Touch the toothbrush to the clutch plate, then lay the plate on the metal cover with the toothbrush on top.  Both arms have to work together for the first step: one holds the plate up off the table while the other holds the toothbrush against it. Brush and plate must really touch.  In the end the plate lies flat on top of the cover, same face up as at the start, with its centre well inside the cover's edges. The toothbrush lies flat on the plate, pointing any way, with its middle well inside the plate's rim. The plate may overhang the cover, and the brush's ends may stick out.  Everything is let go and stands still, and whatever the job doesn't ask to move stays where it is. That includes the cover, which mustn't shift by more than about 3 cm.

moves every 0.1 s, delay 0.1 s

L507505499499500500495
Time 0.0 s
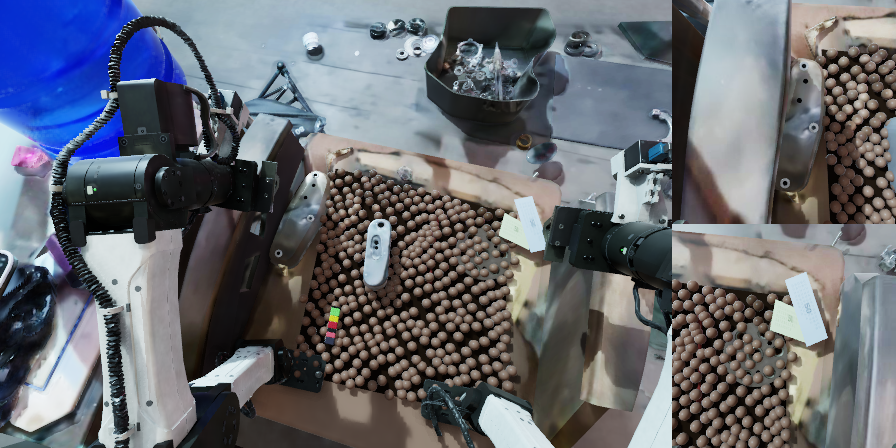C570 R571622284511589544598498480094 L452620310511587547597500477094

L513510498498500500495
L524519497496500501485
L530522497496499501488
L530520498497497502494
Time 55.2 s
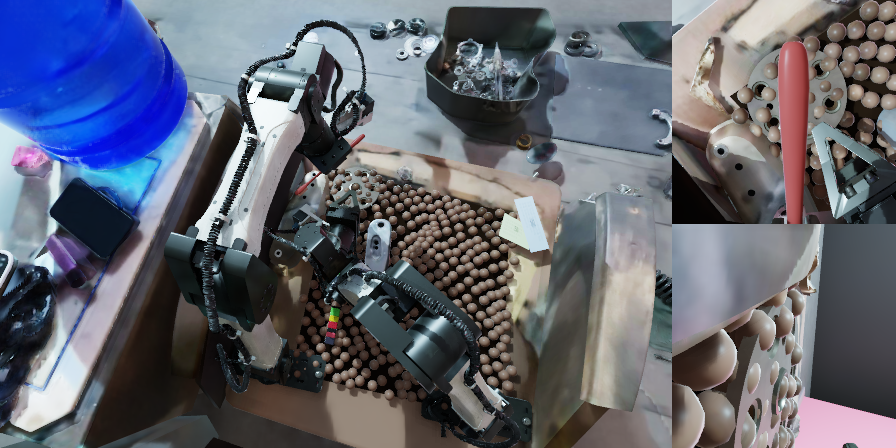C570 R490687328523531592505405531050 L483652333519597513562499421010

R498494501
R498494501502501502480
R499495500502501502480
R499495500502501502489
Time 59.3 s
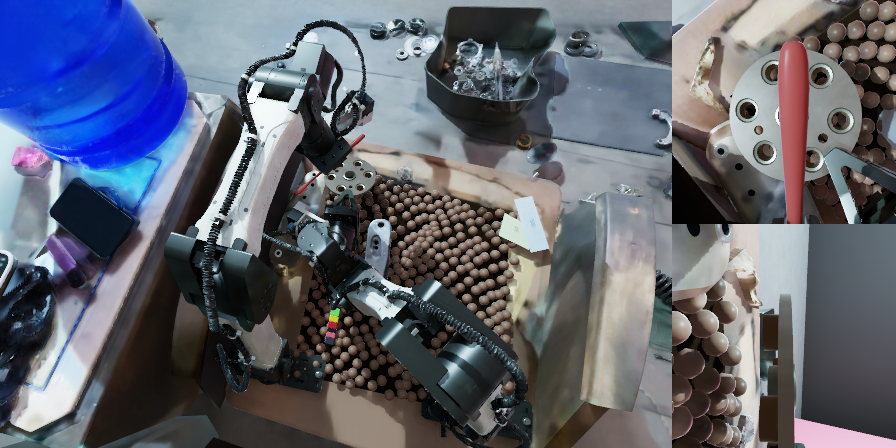C570 R487673325509527596503404527006 L483652333519597513562499421010

R469501489503473500495
R465497489504471502495
R462492489505471503495
R461489489506471505495
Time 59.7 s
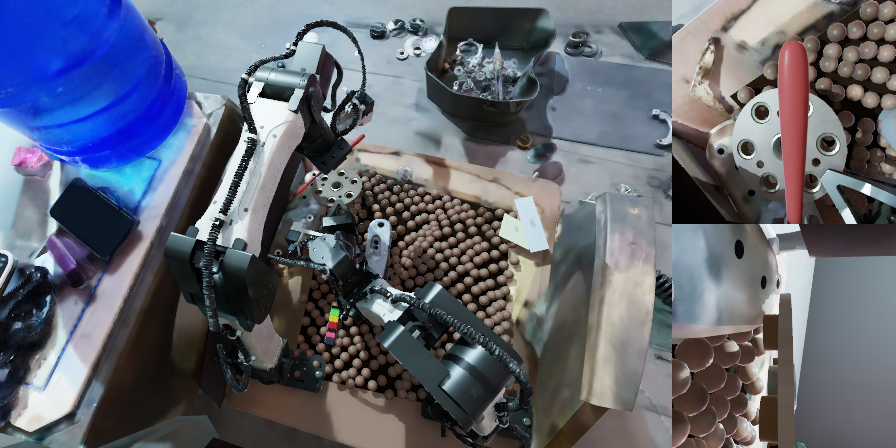C570 R481678321486530594492405529006 L483652333519597513562499421010

R470486493506479505495
R474491496505484505495
R477496498505488505495
R480500499504490504495
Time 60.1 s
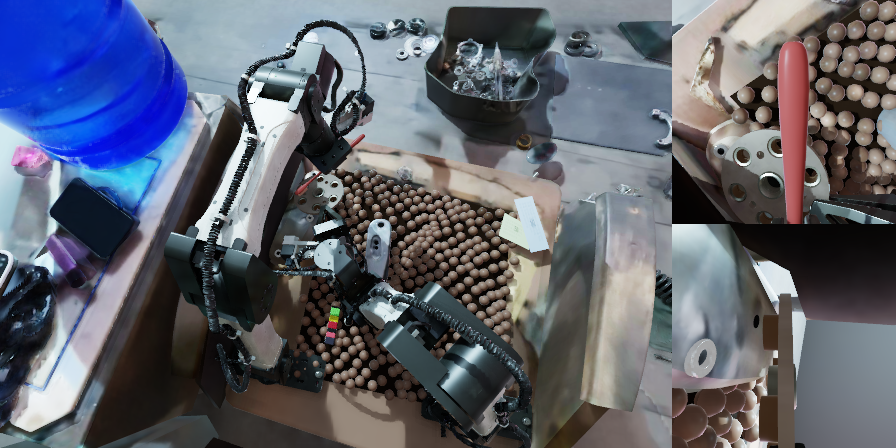C570 R474677319469528591489404525006 L483652333519597513562499421010

R484506500503493503495
R487512501502495502495
R489516501501497502495
R489516502501497502495
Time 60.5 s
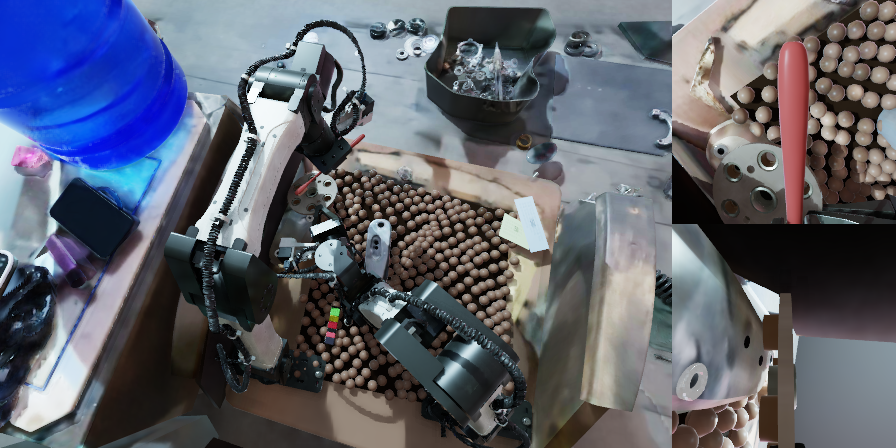C570 R472677319466526590490403524006 L483652333519597513562499421010

R489511502502498502495
R489510502502498503495
R489512501501498502495
R490511501501498502495
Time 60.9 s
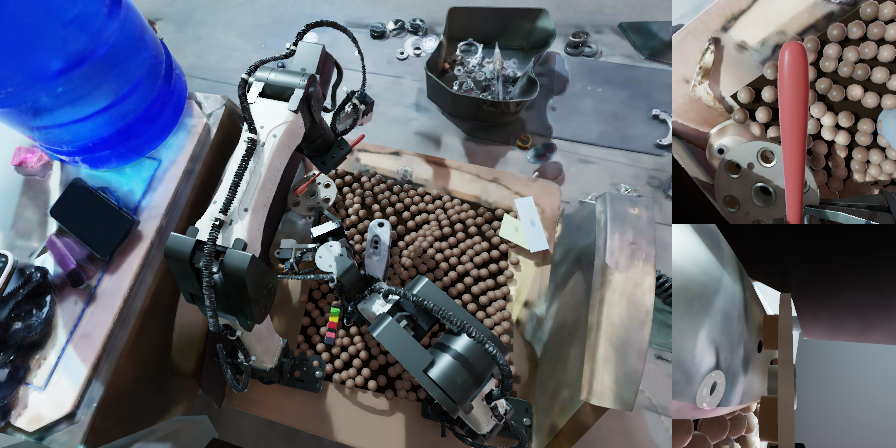C570 R471679319465525590490403523006 L483652333519597513562499421010

R491511501
R491511501
R491511501
R491510501
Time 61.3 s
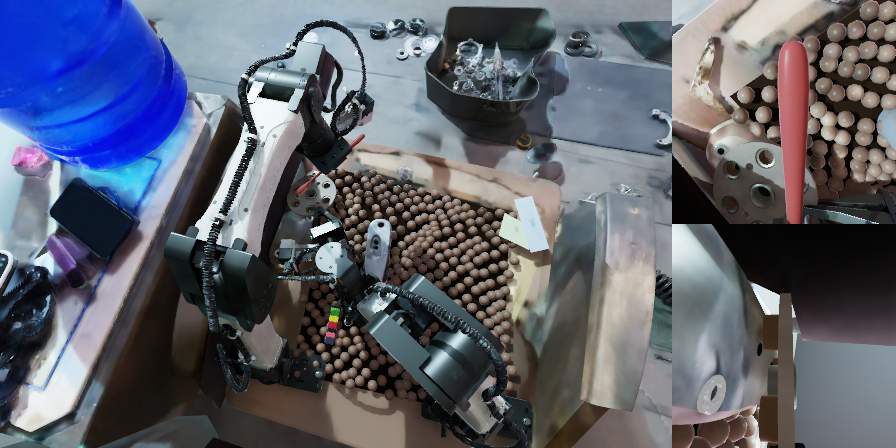C570 R471679319465524591491403522006 L483652333519597513562499421010

R492510501
R493510500
R496509499
R498508498
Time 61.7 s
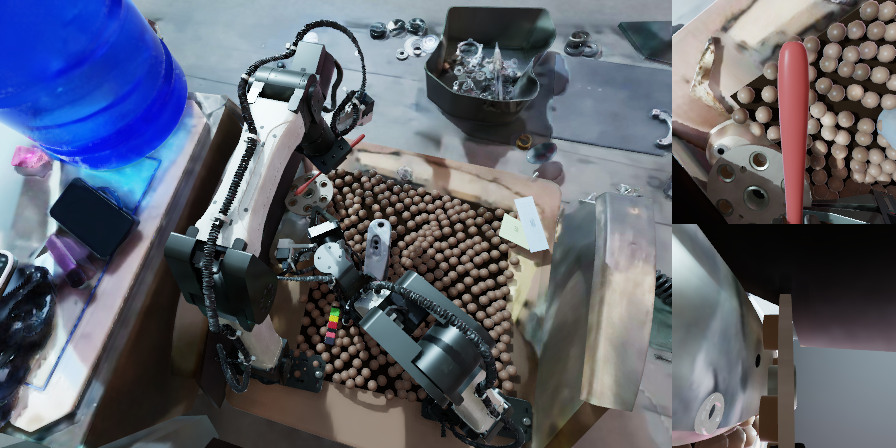C570 R469679320464522591492402520006 L483652333519597513562499421010

R499508498498499499495
R500508498497499498495
R500507498497499498495
R500507498497499498495
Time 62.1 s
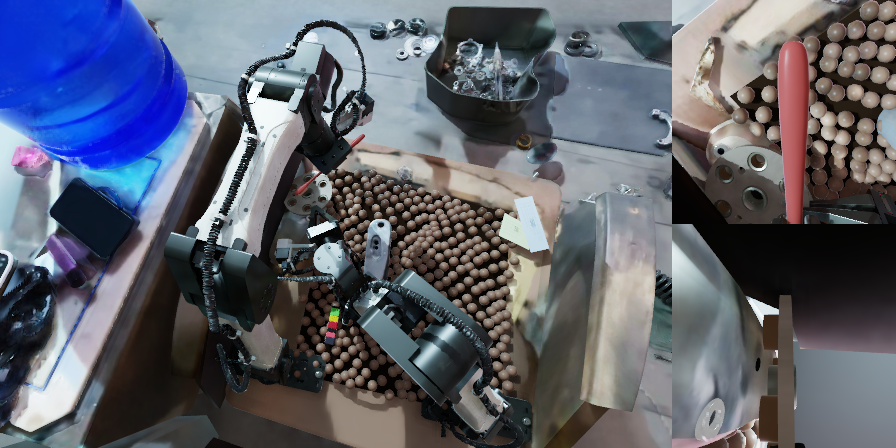C570 R469680320464521591493402520006 L483652333519597513562499421010

R500507498497499498495
R500507498497499498495
R500507498498499498495
R501507498
R501507498
R501507498
R501507498
R501507498
R501507498498500498514
R501506498498500498510
